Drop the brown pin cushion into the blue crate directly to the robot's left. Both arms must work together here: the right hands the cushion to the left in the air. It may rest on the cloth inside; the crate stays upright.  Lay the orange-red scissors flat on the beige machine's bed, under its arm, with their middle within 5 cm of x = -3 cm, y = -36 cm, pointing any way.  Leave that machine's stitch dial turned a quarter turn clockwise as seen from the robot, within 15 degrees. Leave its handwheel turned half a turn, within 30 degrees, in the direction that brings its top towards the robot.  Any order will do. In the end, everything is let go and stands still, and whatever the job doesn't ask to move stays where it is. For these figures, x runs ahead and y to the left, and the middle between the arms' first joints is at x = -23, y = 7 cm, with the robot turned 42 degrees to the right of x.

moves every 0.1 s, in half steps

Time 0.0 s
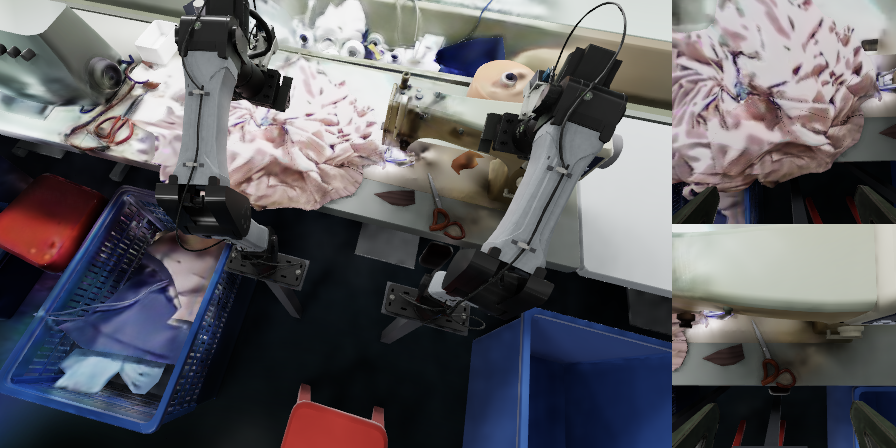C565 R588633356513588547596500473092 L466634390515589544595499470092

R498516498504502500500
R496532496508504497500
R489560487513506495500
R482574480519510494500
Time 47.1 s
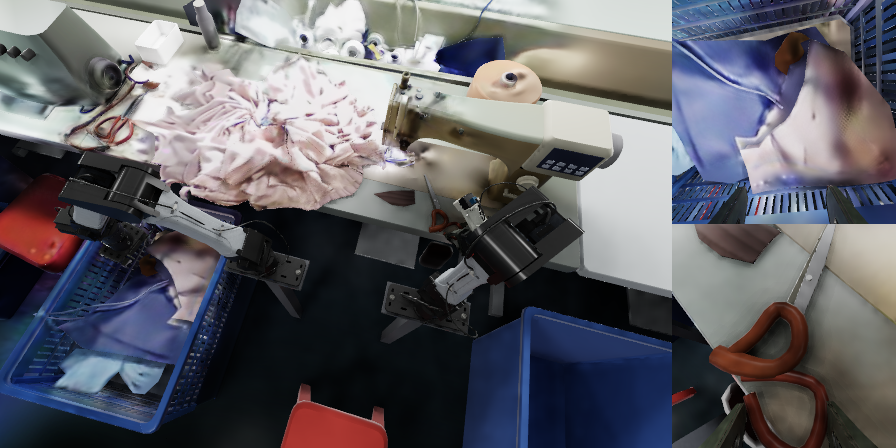C565 R582707343461577550584508554055 L354728337482598503541504591054

R505458513502506496490
R508452533505518493490
R503452548506528495490
R494464551504538500490
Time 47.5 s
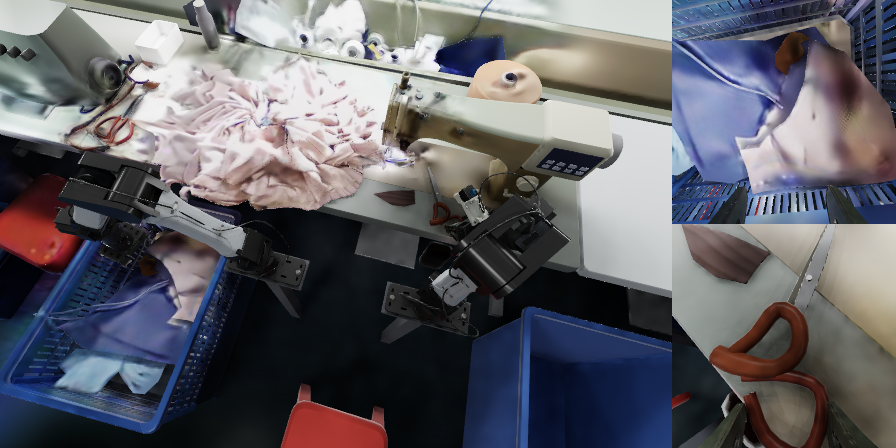C565 R583702347468578554587502549055 L354728337482598503541504591054

R480480542501546506490
R472494535497550512490
R473496533496552515490
R475496533496554515490
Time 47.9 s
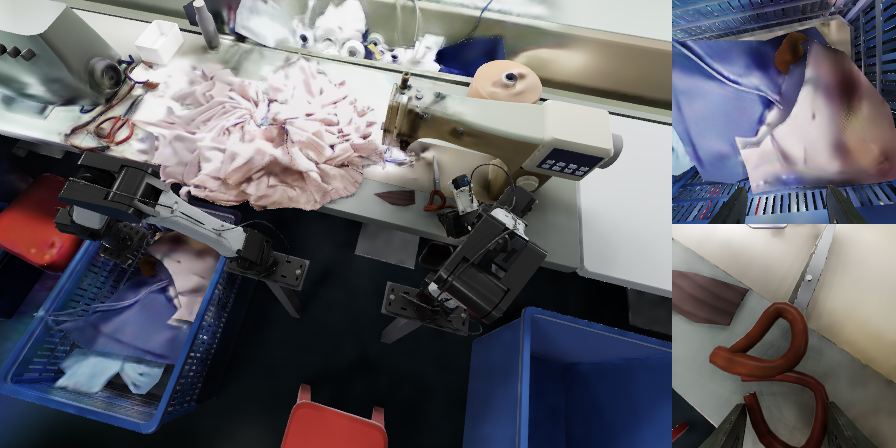C565 R578701354479577560595501531055 L354728337482598503541504591054

R479496532495554513490
R486498540497554510490
R493500547497554508490
R503504548497548506490
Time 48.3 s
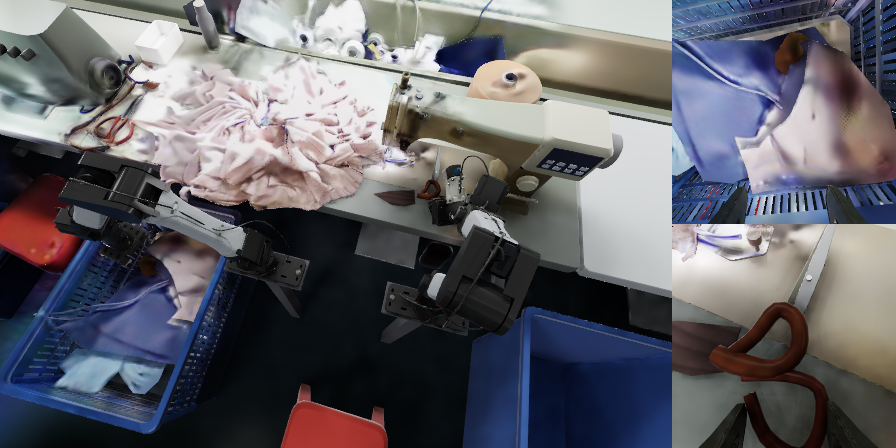C565 R574701362490576564599503512055 L354728337482598503541504591054

R511510547495542507490
R519514544494534505490
R522504554500526502490
R525488560506520497490
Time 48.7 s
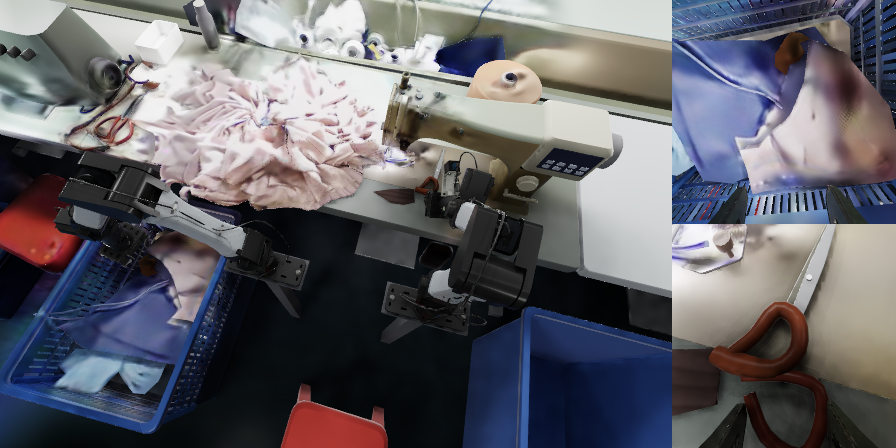C565 R574705368495578562600508498055 L354728337482598503541504591054

R524490554504516496490
R523490544504512496490
R522490536503510494490
R519494526503508494490
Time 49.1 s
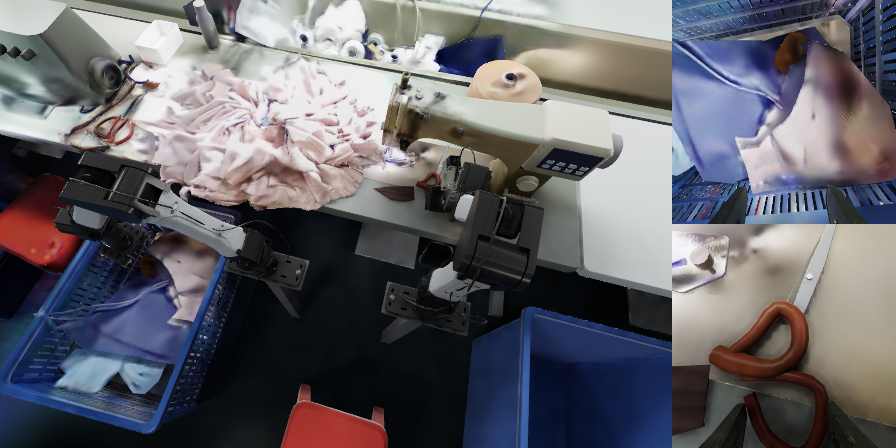C565 R575707371498579561600508494055 L354728337482598503541504591054

R515490527505506493490
R513492523506504495490
R512494519504504496490
R512494517
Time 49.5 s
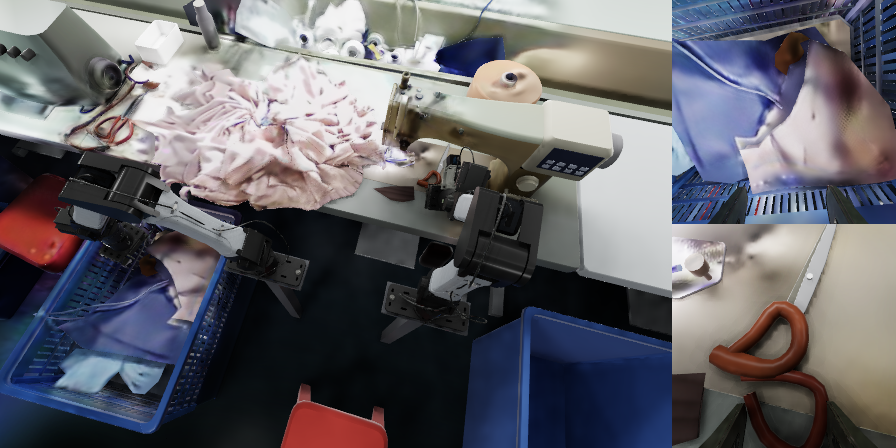C565 R576707373499578562600507493055 L354728337482598503541504591054

R510494515
R510494515502504498519
R510494515502504498519
R509494513502504498517
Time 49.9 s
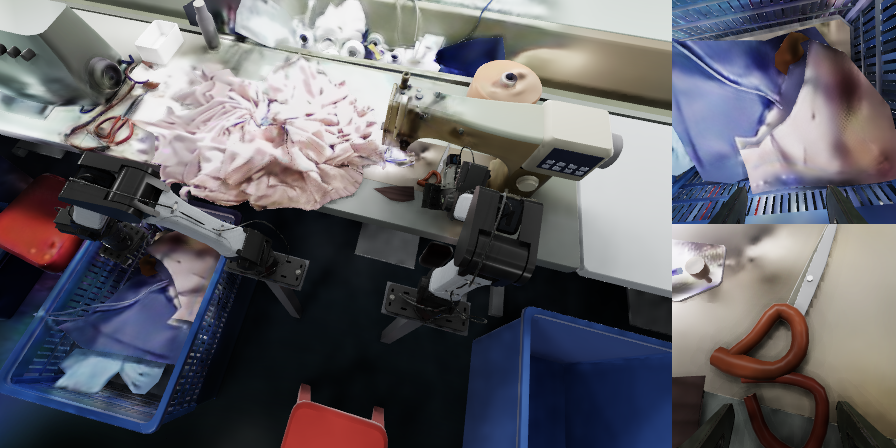C565 R576707373499578563600507493072 L354728337482598503541504591054

R509494511
R509494511
R509494511
R507494507
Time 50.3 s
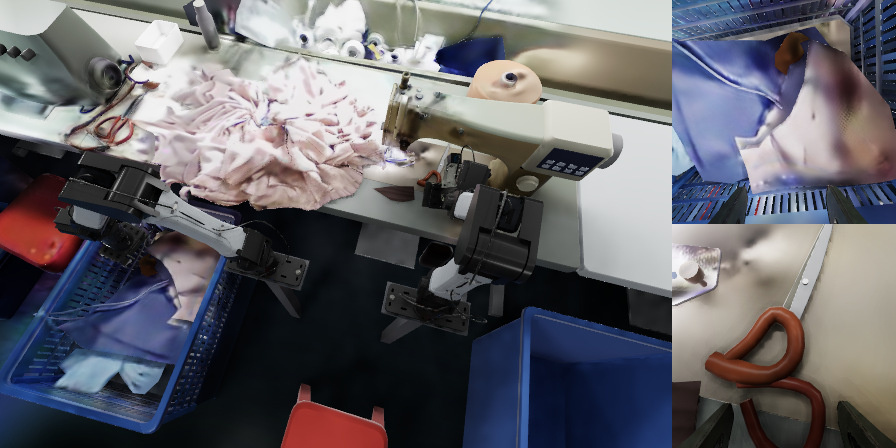C565 R577707374500578563599506492073 L354728337482598503541504591054

R503494506
R500494504
R500494504
R500494504
R500496504
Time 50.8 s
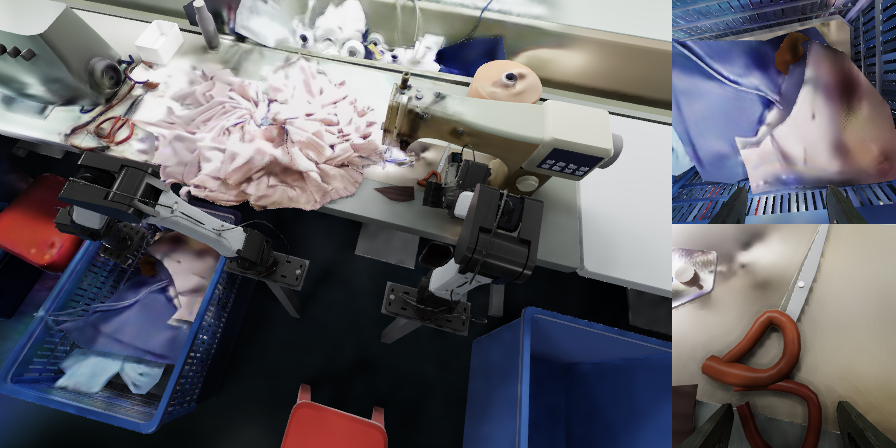C565 R577707374501578563599506491073 L354728337482598503541504591054

R498496502
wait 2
R500492496504498498500
R499484490508498497500
R498474482512498497500
R497466470516498496500
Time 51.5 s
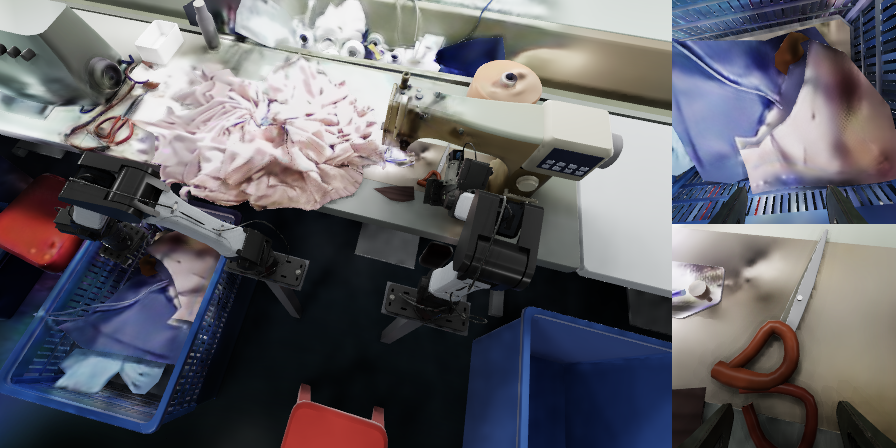C565 R577703375502575566600504492073 L354728337482598503541504591054

R495468454518498496500
R494466448518498496500
R500462442521500494500
R501460437521498494500
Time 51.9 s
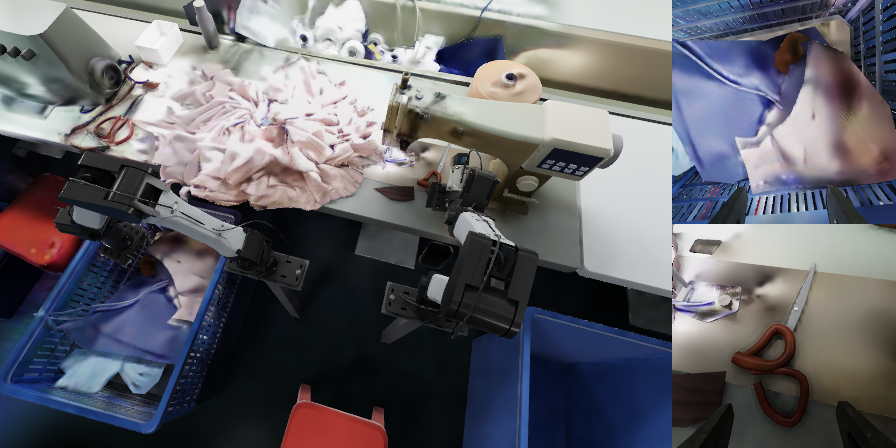C565 R577693369505565576600502491073 L354728337482598503541504591054

R529464436521500490500
R558466443523502487500
R583474451520500484500
R590484456518498484500
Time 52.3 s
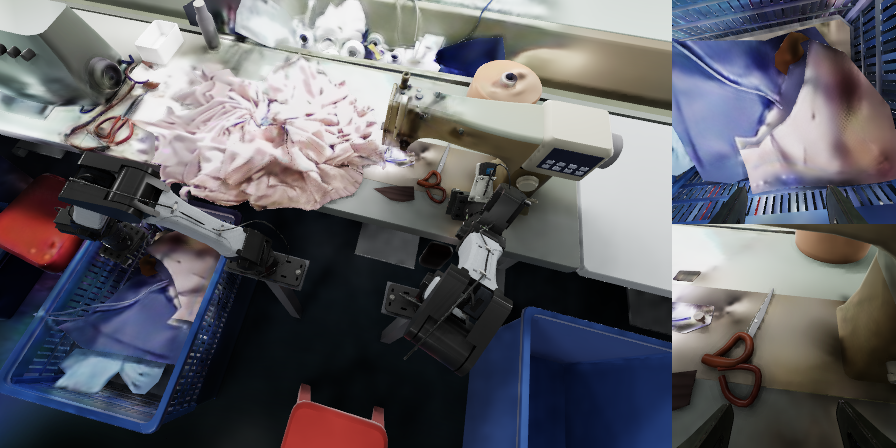C565 R591685360517554583598495483073 L354728337482598503541504591054

R591484464518494482494
R589480468518492482494
R588470474520490482495
R591456482524490477500
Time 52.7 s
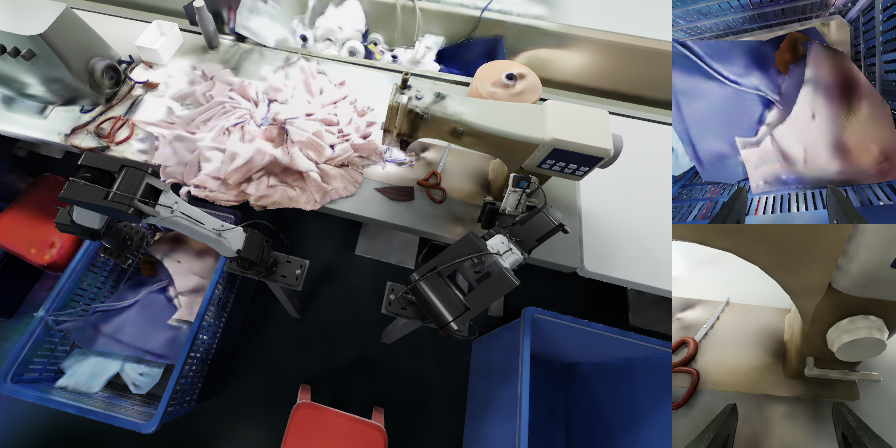C565 R610682354525544586597488478067 L354728337482598503541504591054

R575460486520492480500
R559470486516492484500
R541478487513494489500
R533482490511494493500
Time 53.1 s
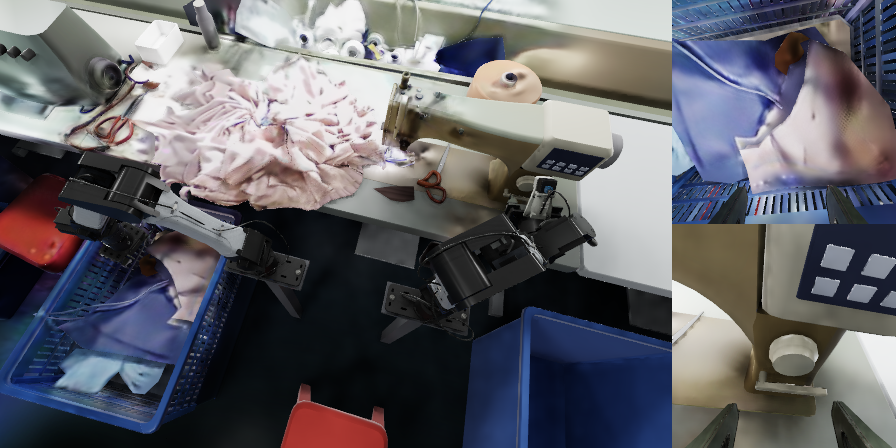C565 R621677352528535589596482477066 L354728337482598503541504591054

R517490494508494495500
R508494495506496497500
R502496496
R502498496
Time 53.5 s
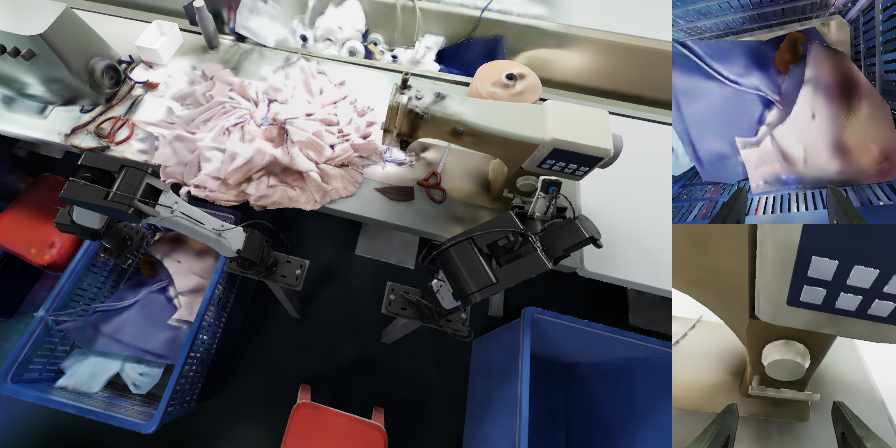C565 R622676353527533591596482478066 L354728337482598503541504591054

R501500494
R501500494
R502502496
hold
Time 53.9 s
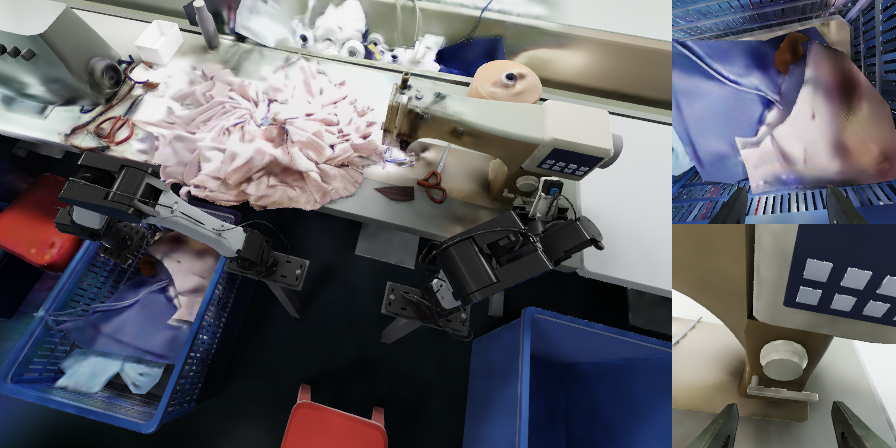C565 R623676352527532591596482478066 L354728337482598503541504591054

hold
hold
hold
R500504504504500498500
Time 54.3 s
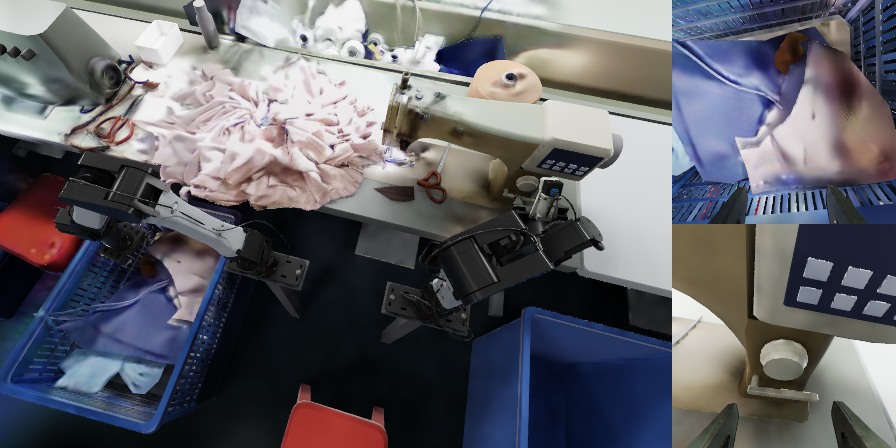C565 R623676352527531591596480478066 L354728337482598503541504591054

R501506508508500497500
R498518514512500501500
R490534519515500508500
R486542522516500514500
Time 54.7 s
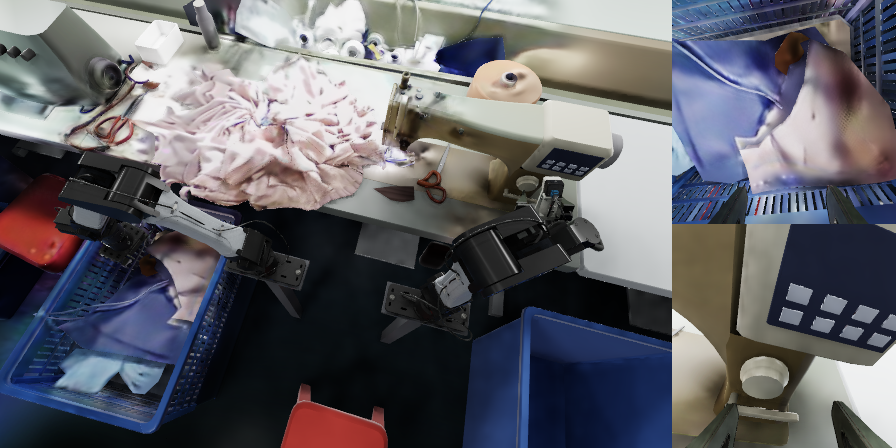C565 R627674354531519593592471475066 L354728337482598503541504591054

R481544526516498518500
R483540530516498518500
R485540532516498518500
R489538531510500519500
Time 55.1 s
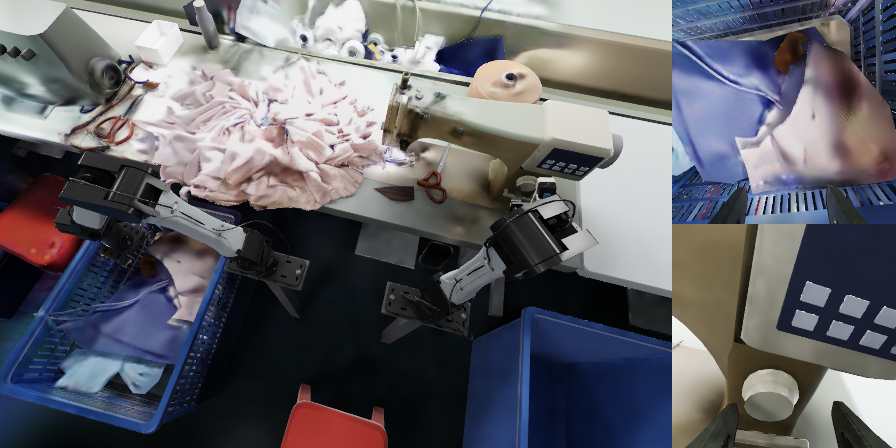C565 R626676359528507596593472475066 L354728337482598503541504591054

R493534529506502521500
R497520525504504516500
R503512524503504512500
R506506519503506508500
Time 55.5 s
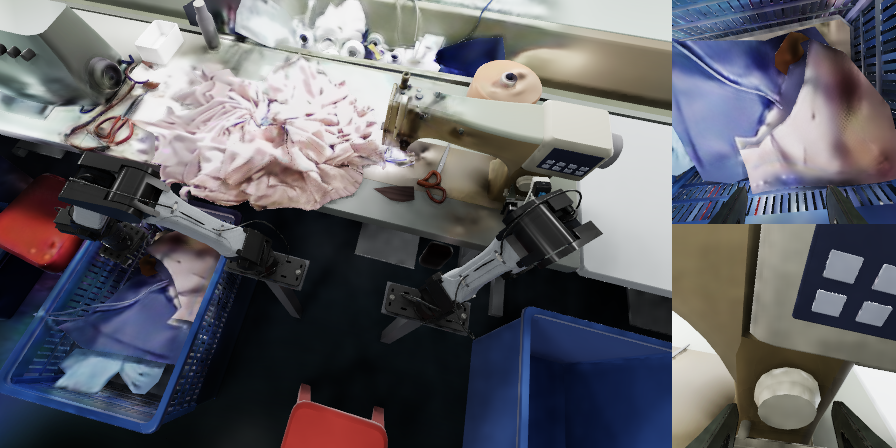C565 R625680363526507596594478476066 L354728337482598503541504591054

R508502517503504506500
R507500513503504506500
R505500513500504504500
R503500512
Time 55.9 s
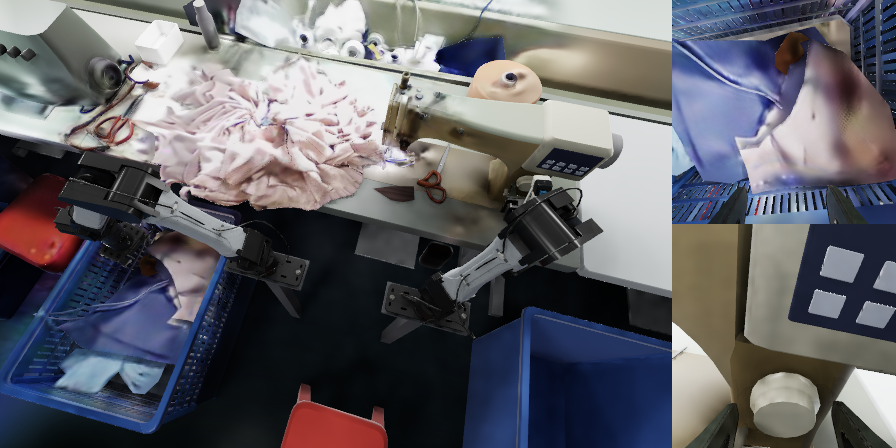C565 R626680364527506596594479475066 L354728337482598503541504591054

R503500510
R503500508500504504466
R503500508500504504466
R501502508500502504483
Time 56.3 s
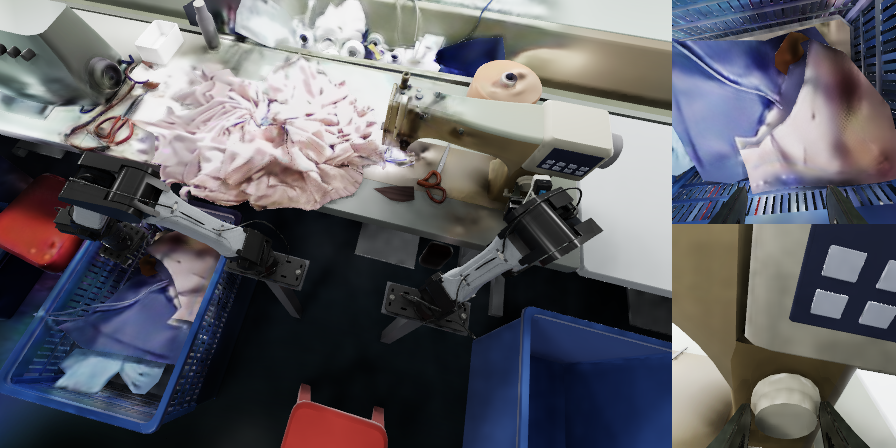C565 R626680364527506596595479475049 L354728337482598503541504591054

R505500508500504502484
R503500508500504502484
R503500508506504519490
R503500508510506537490
R503500508517508567490
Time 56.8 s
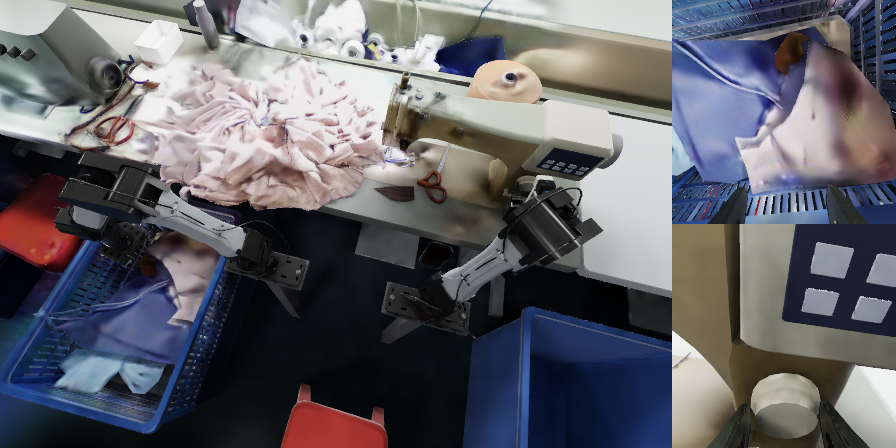C565 R626680364527506596596488474049 L354728337482598503541504591054

R503500508524508588490
R503500508527510604490
R503500508530510611490
R503500510531510615490
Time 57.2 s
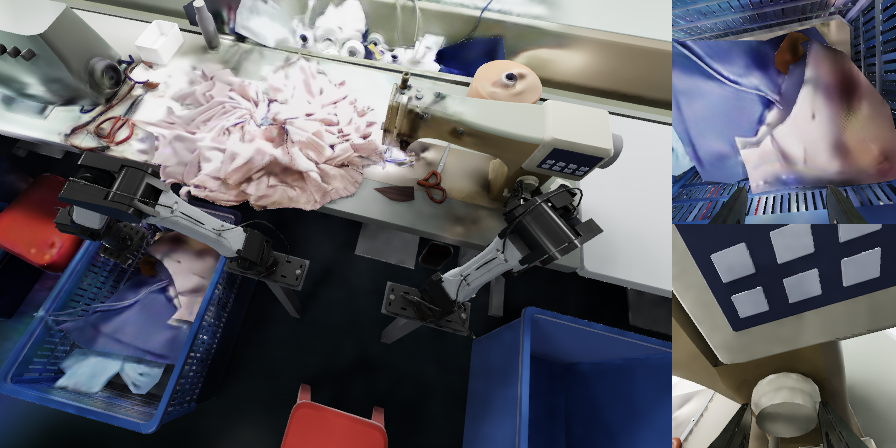C565 R626680364526507596590535473048 L354728337482598503541504591054

R503500510533510617490
R503500510531510617490
R503500510531510617490
R503500510528510606490
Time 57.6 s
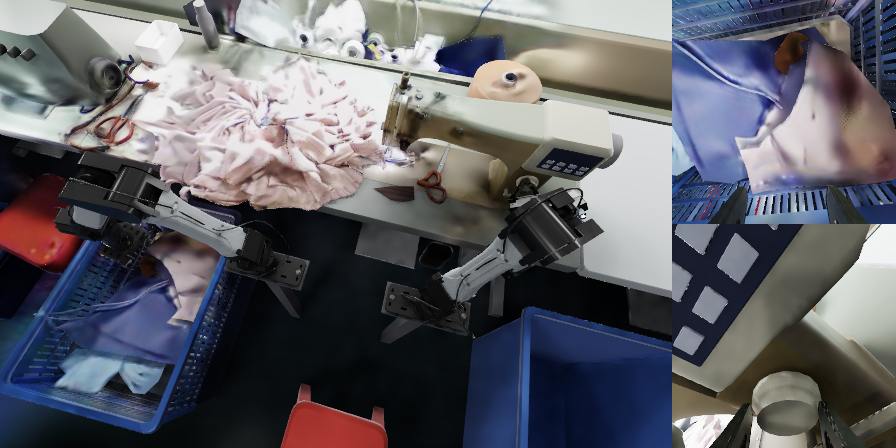C565 R626680363526507596556580479047 L354728337482598503541504591054

R503500510526510594490
R503500512520510574490
R503500512514508559490
R503500512510508537490
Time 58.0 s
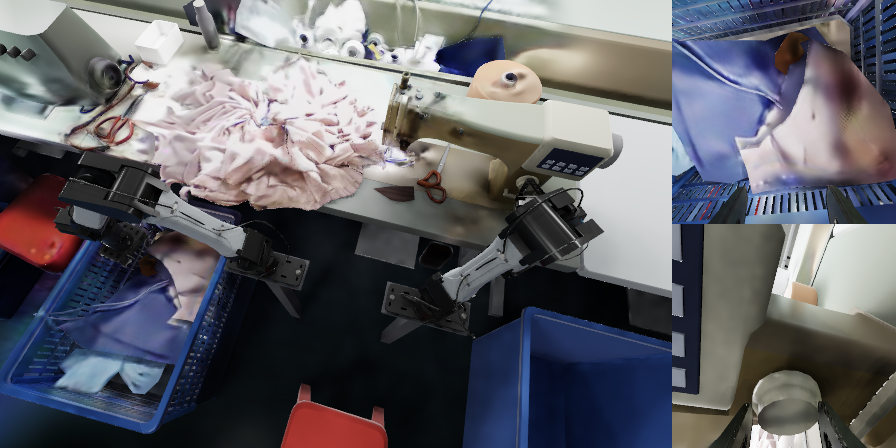C565 R626680363525507596525596487046 L354728337482598503541504591054

R503500512506506521490
R503500512503506512490
R503500512501506508490
R503500512500506504490
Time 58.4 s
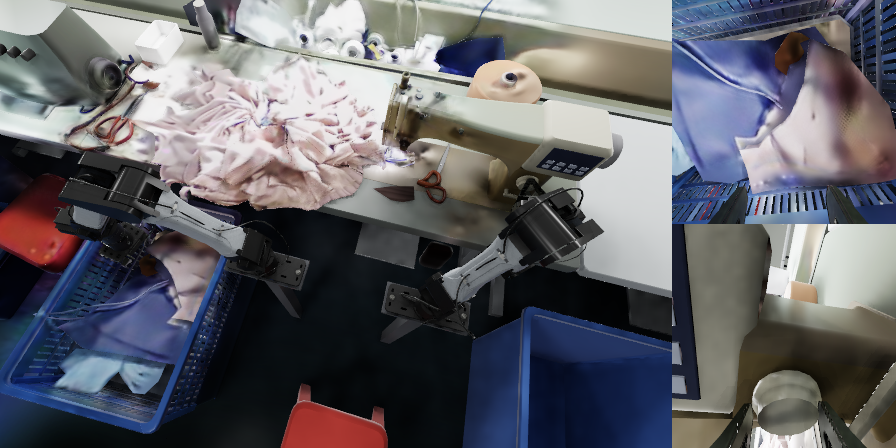C565 R626680363525507596518598488046 L354728337482598503541504591054

R503500512500506504490
R503500512
R503500512
R503500512
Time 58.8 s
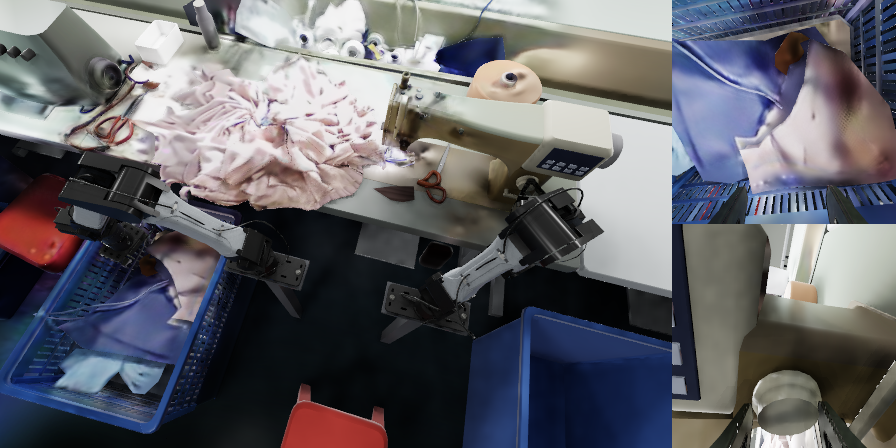C565 R626680363525507596518598488046 L354728337482598503541504591054

R503500512
R503500512
R503500512
R503500512
R503500512500506502523
R503500512500506502523
R503500510500504500516
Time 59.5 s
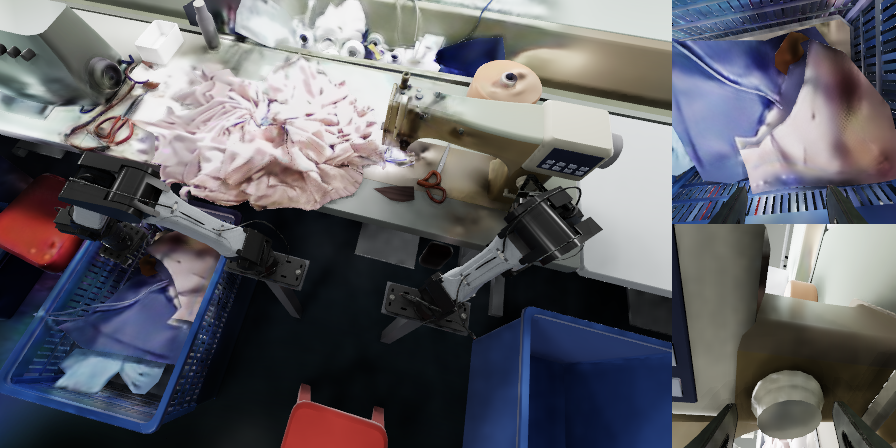C565 R625680364526507596517598488068 L354728337482598503541504591054

R506500503
R504500504
hold
R497500492
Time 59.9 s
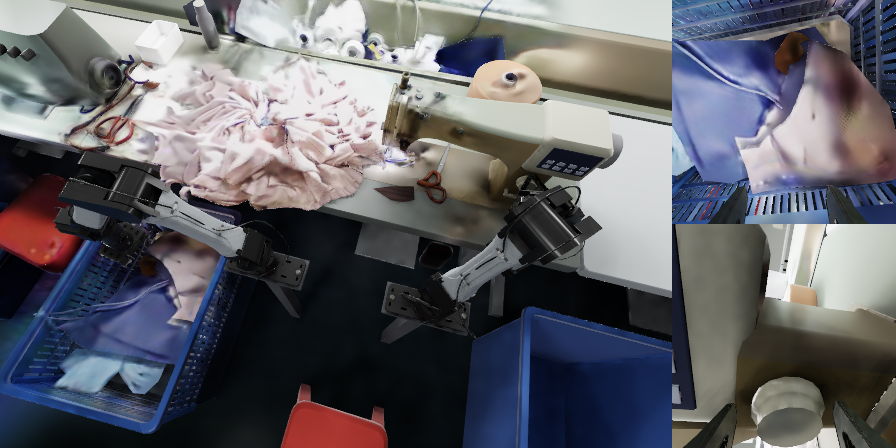C565 R626680365528507596517598488068 L354728337482598503541504591054

R494498483
R490496467
R485494453
R490486445496498502500
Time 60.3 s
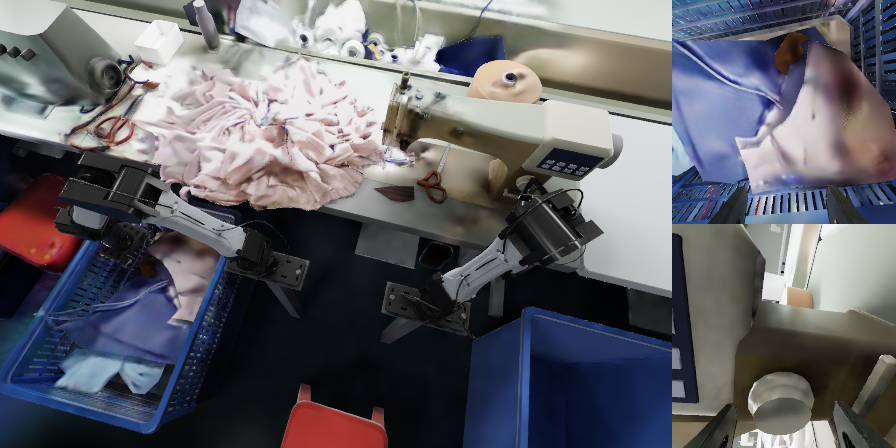C565 R627681361529509595514598487068 L354728337482598503541504591054

R496474448492496503500
R512460458490494501500
R523450471489492495500
R538438482491492491507
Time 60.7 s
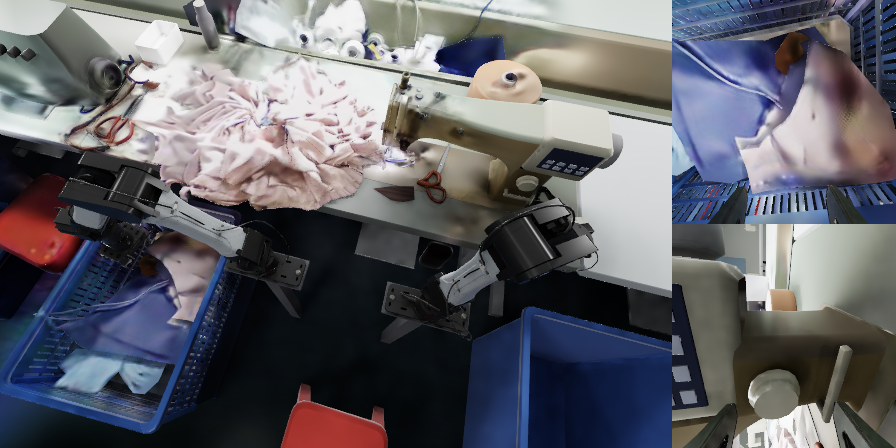C565 R630680355528521594501598478070 L354728337482598503541504591054

R546432483491492487507
R550432482489492489506
R552432480489492487500
R556428480489492487505
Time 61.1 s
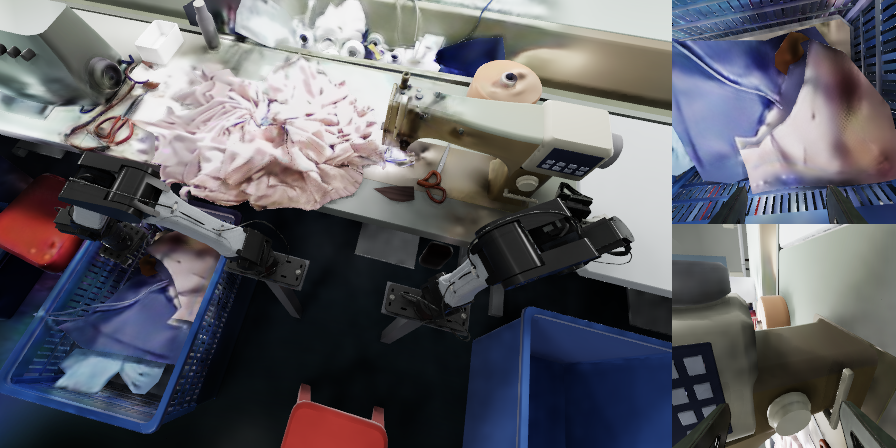C565 R638675353524532591493595468078 L354728337482598503541504591054

R560426479487492487500
R564424479487492487505
R570430478485492490500
R574444476483492496505
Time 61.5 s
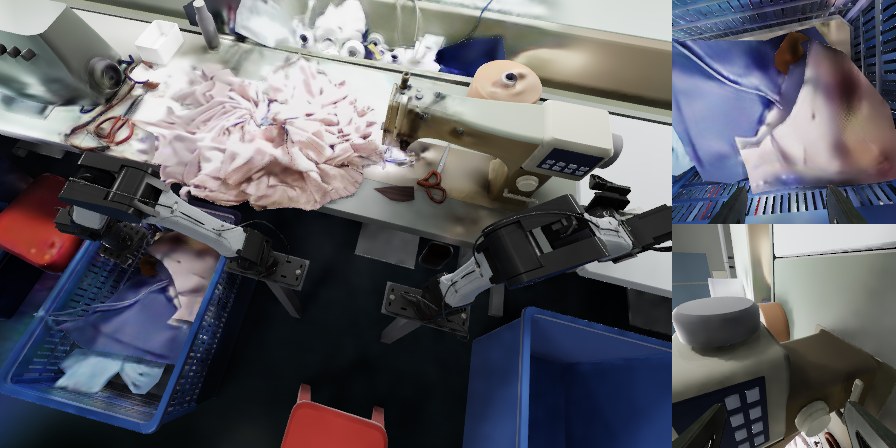C565 R648665350520543588489590458084 L354728337482598503541504591054

R578450475481494496500
R578446479479494494505
R577444484477496496500
R563442501476496499500
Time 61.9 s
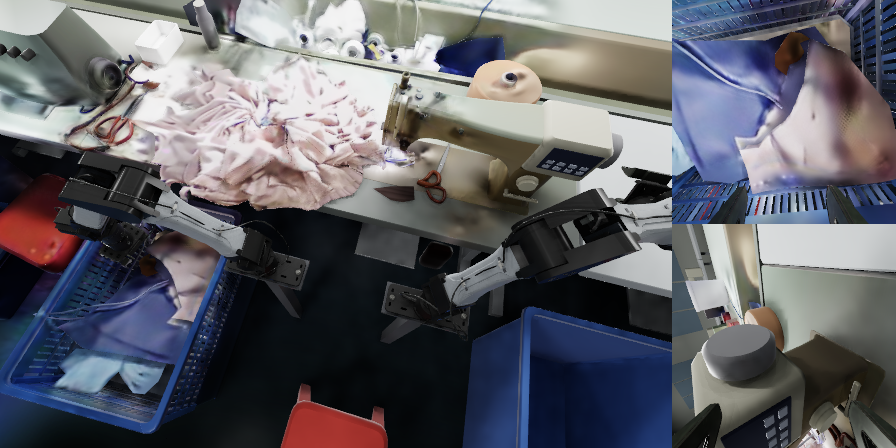C565 R659658349514556582483583447090 L354728337482598503541504591054

R550444519476496499500
R530450533478498500500
R512458551480496500500
R501470546484498504500
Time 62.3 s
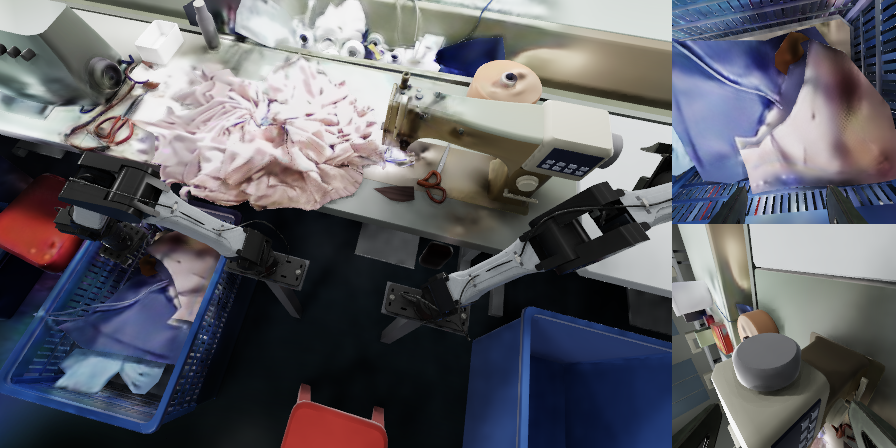C565 R663649354510566574482575436090 L354728337482598503541504591054

R502476538487500505500
R503486524490502505500
R506490517494504503500
R503496510
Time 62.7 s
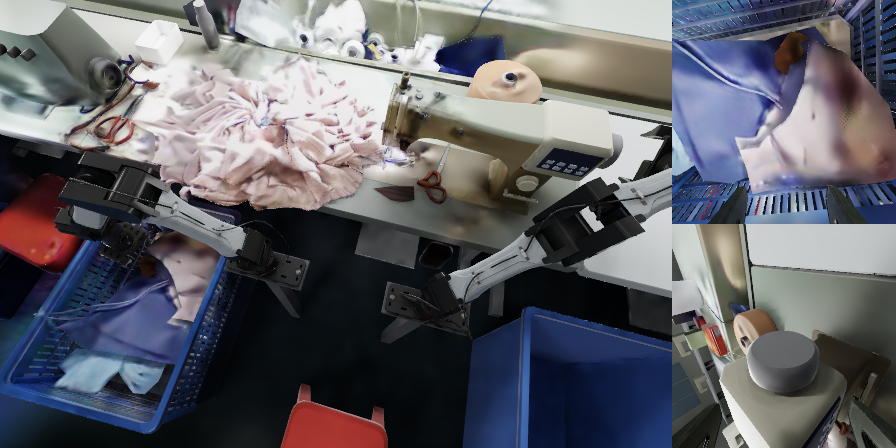C565 R663646359510570570481571432090 L354728337482598503541504591054

R502498504
hold
hold
hold
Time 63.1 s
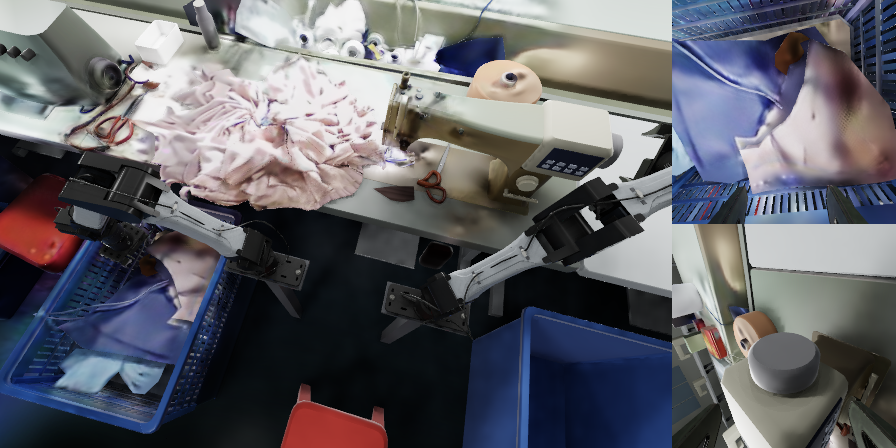C565 R663646359510571570480570432090 L354728337482598503541504591054

hold
hold
hold
hold
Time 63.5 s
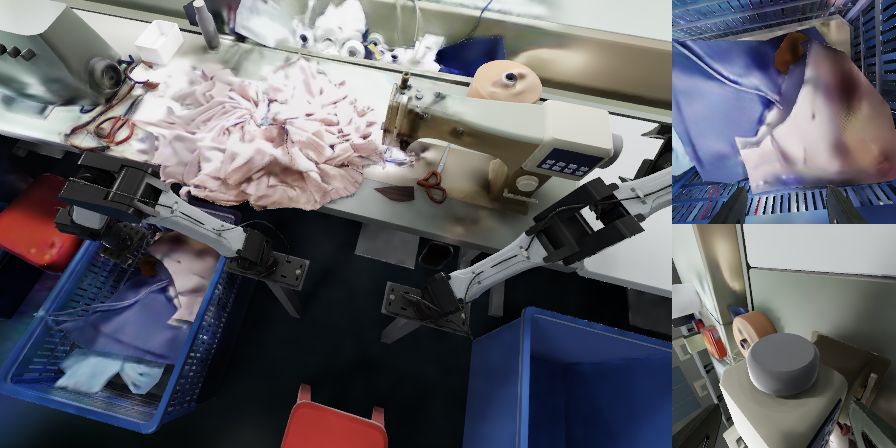C565 R663646359510571570479570431090 L354728337482598503541504591054

hold
R500508514498498502500
R501516524492498505500
R503532542487498505500
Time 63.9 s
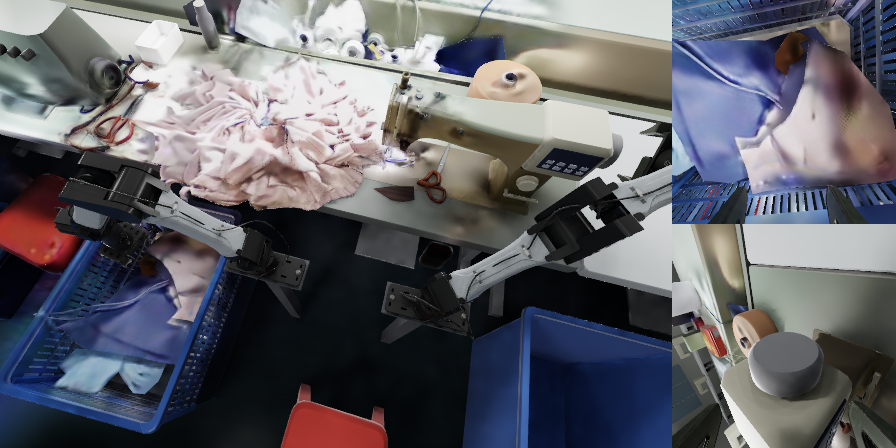C565 R663647362507572569479569431090 L354728337482598503541504591054

R506544552483500506500
R509546543486502502500
R510544533490504501500
R510538521492504499500
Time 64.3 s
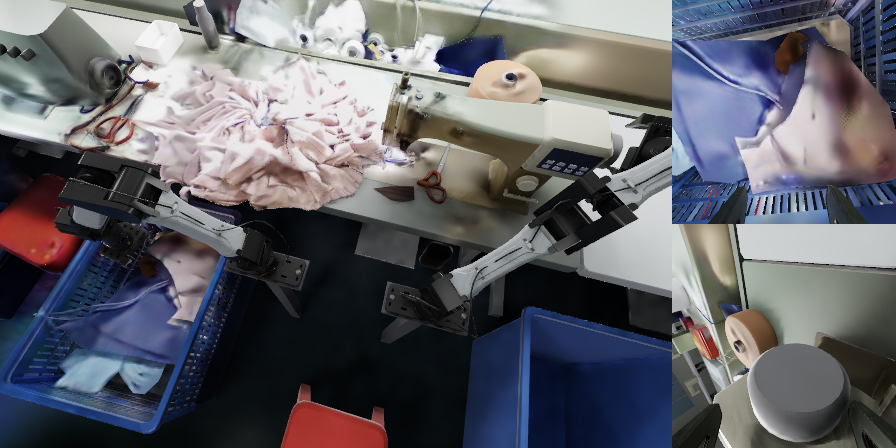C565 R664652370506575566480566428090 L354728337482598503541504591054

R504546516492504503500
R502552516492504505500
R498550520494502505500
R492534519494500505500
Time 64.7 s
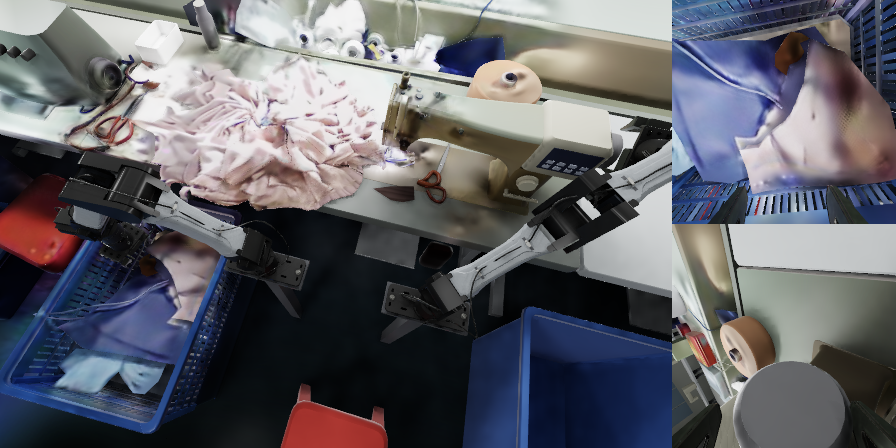C565 R665657372507576565478564427090 L354728337482598503541504591054

R492526515
R493520511
R493520511
R493520511498498502483
